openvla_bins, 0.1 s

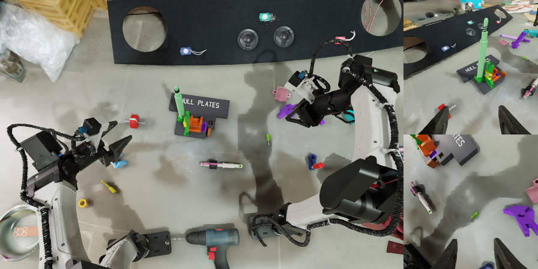R 281 -64 699, -46 14 88, 66 -61 44, 43. L -227 -8 638, 64 -55 54, 73 65 -21, 59. Camera 829, 0 -31 -95

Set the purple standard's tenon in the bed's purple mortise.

146 126 137 148 119 131 119 128 128 128 128 128 128 161
